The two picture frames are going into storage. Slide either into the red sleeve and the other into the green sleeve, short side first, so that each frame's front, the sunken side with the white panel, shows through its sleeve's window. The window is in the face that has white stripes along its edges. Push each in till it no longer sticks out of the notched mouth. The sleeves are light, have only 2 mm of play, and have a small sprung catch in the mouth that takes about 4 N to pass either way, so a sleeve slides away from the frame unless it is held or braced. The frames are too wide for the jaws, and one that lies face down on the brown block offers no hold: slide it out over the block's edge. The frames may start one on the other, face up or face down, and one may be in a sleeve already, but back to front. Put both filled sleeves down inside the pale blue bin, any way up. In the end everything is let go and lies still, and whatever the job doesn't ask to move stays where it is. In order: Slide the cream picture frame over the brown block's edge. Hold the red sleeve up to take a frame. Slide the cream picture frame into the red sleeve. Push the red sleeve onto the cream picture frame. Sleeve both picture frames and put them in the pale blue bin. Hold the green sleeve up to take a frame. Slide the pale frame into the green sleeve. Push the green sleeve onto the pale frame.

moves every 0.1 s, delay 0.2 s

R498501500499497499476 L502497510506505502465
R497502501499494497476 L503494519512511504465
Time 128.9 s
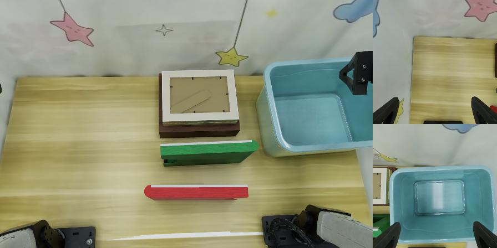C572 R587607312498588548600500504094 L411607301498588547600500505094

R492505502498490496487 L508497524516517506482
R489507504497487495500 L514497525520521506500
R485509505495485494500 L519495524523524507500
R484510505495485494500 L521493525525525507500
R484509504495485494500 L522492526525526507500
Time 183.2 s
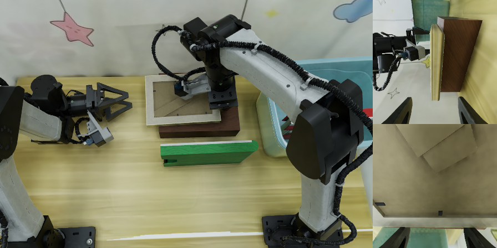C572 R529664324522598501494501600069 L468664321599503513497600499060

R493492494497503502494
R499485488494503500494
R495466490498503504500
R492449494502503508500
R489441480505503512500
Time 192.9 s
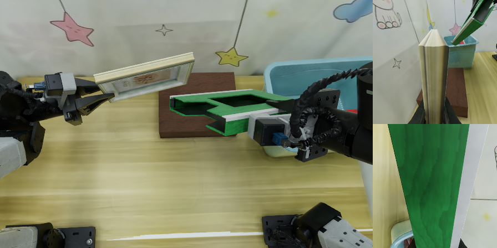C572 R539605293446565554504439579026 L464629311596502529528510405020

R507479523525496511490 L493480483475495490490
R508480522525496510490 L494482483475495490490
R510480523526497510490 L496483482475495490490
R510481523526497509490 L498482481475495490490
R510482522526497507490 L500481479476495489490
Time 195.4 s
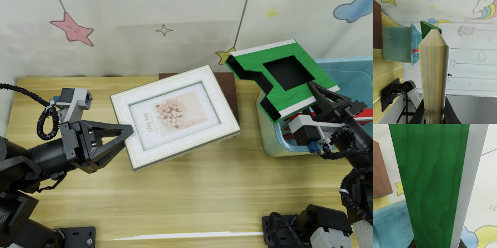C572 R562618309448507585531409526026 L481609283593501537499400506020

R498489500506502500490 L504468496508501494490
R499490501505502500490 L503465495510501494490
R501492503504502500490 L500465496511500494490
R503494504504503500490 L498464496513499494490
R504494504503503500490 L497464496514499494490
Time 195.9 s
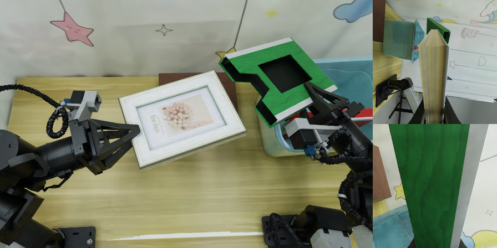C572 R560616308447505584530408524026 L484610283594503535498401515020

R504494504504503500490 L497464495515499495490
R503494504503503500490 L497464495515500495490
R503494504504503500490 L497466495515500495490
R503493503504502500490 L497473495513500496490
R503493503504502501490 L498482496510500497490
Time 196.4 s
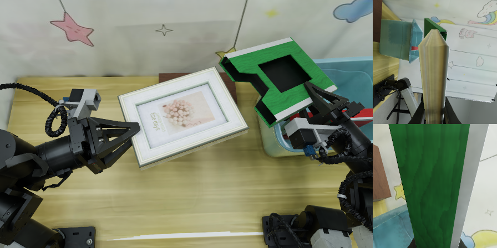C572 R560616308448505585530408524026 L484606283593499536495401511020

R502494502503501501490 L499490498507500499490
R502496501 L500496500503500500490
hold
hold
R500502500
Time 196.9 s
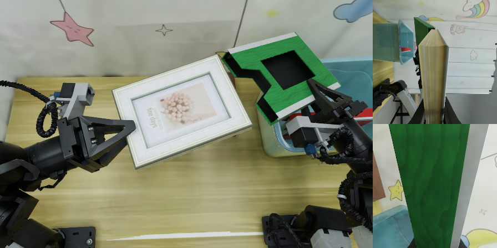C572 R560613309449501586531407519026 L483601282593493536492400502020

R499503500 L500502500
L500502500
L500502500
L500502500
L500502500
L500502500
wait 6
R497500500498501498490
R493500499497502497490
R488499499497502497490
R487496500498502497490
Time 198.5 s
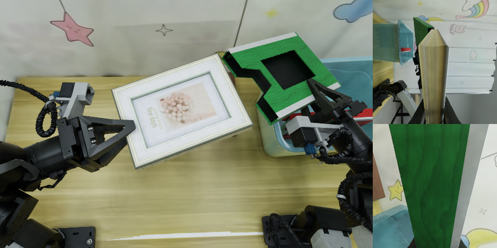C572 R558616309448504586531408523026 L483601282593494536492400502020

R492488501501503497490
R497481501502503498490
R501475500503503498490
R501473498503502498490
R500475495503501498490
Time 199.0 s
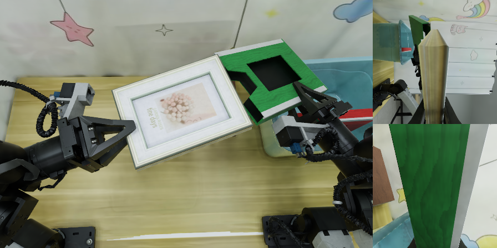C572 R555615309450507586531408525026 L483601282593494536493400502020

R500478492503500498490
R501483489502500498490
R501485489
R501487490
R501488494
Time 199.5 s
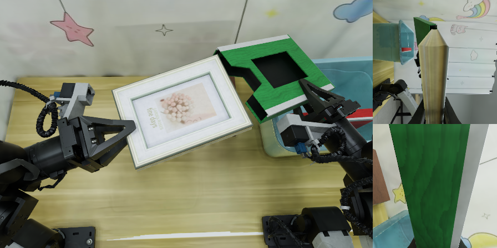C572 R555612307450507587531408525026 L483601282593494536493400502020

R500488496503499498490
R499487497503499498490
R499485496504499498490
R499485496504499498490
R499486497504499499490
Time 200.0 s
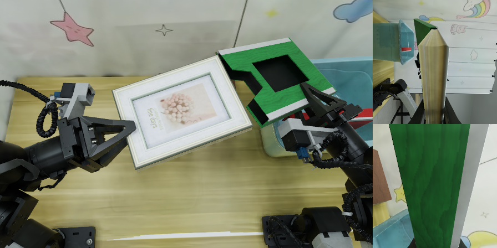C572 R556612306451507587531408525026 L483601282593494535493400502020

R499490498503499499490
R499494499
R499495499
R499496499
R499496499
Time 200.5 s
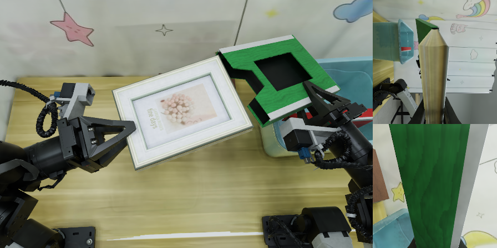C572 R556610305451507587529407523026 L483601282593494535493400502020

R499497499
R499497499
R499497499
R499497499
R499497500
R498498500
R498498499
R499498499 L500502501
L500502501
L500502501
R498499500 L499502502
R499498500 L499501502
R499498500 L500501501
R500498500
R499493499503499497490
R500489500505499494490
R499482500508499489490 L500502501
R499479499510499485490 L500503501
R498480499510499482490 L500505502
R498483498510499481490 L500506502
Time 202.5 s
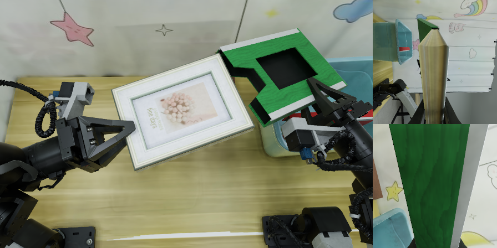C572 R556603305452504587520403516026 L483600281593492535491400500020

R497488497509499483490 L500507501
R496493497508499485490 L501506501498500501490
R495498496505499488490 L501507501
R494502496503500489490 L500507501
R493503495501501492490 L500506501501499501490
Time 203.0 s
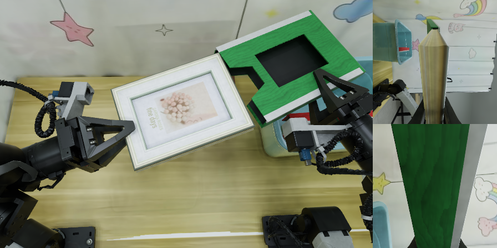C572 R556598305452503588504400505026 L483600281593492535492400500020

R494505495500502494490 L500507501503499502490
R496506495499503495490 L500507501505499502490
R498505494499503495490 L500508501506499503490
R496505495499503495490 L500506501504499502490
R495503495500503494490 L500503501502500501490
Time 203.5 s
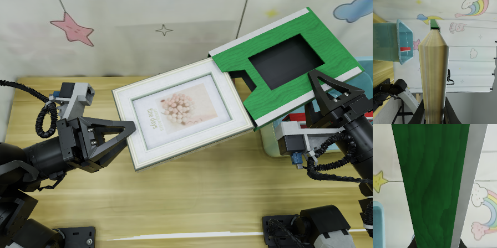C572 R553598304453503588498400503026 L483601281594493535493400500020

R491504495500502494490 L500502500501500500490
R487505494499500494490 L500501499499500499490
R484507493498499496490 L501500498
R482509492498497496490 L502501497501502500490
R480510490498496497490 L503502497
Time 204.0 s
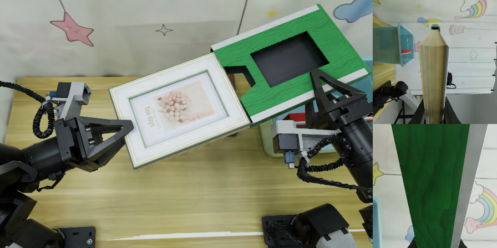C572 R554595303463501593494400499026 L482600282592493538493400499020

R476511490497494497490 L504502497501503500490
R473512490497492498490 L505502495503503500490
R471513490496490498490 L505502494503504501490
R470513490496487498490 L506502493503505501490
R469513491496484498490 L506502493503505501490
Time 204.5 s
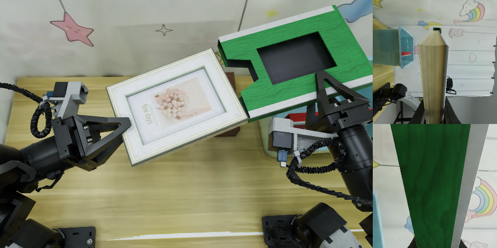C572 R555594302474500597493400498026 L481601283591493540493400500020

R468513492496482498490 L506502492504506501490
R468513492496482498490 L506502492504506501490
R467513491496482498490 L506502492503506501490
R468513491496482498490 L507502492503506501490
R468513492496482498490 L507502492503506501490
R468513492496482498490 L506502492504506501490
R483513490496488498490 L506502492504506501490
R498513488497495498490 L507502492504506501490
R512516486496501501490 L507502492504506501490
R523522488494507503490 L506502493505505501490
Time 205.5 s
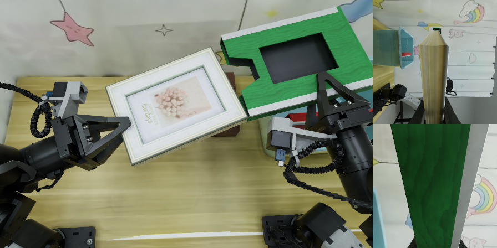C572 R556594300475499597494400498026 L482601283592493539493400500020

R526536493491509509490 L503499494506503501490
R524552499488510512490 L501494494508503500490
R515560507485509508490 L500487493509502499490
R505562508484505508490 L500486493508502499490
R502554506486504509490 L500486494508501498490
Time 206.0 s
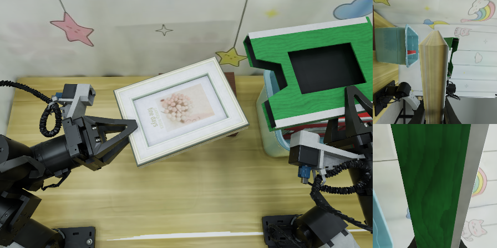C572 R563594295480492598511401494026 L483605283593497537497400502020

R502552505487504509490 L499486495507501498490
R502547505488504507490 L499486495506501498490
R503542506489505506490 L499486496506501498490
R504539506490506504490 L498486496506501498490
R503538505491506503490 L499487496505501498490
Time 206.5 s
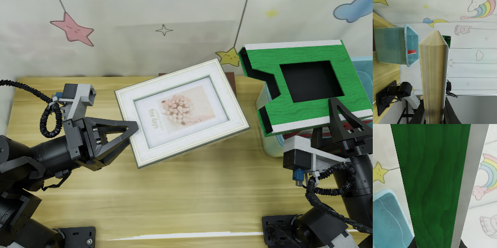C572 R562603294477496597526404502026 L483605283593497537497400499020

R503537505491507503490 L499488497505500498490
R504536505492508503490 L499490499504500498490
R505534506492508502490 L499492500503500499490
R508530506493509500490 L499494501
R509526507494509498490 L500496501
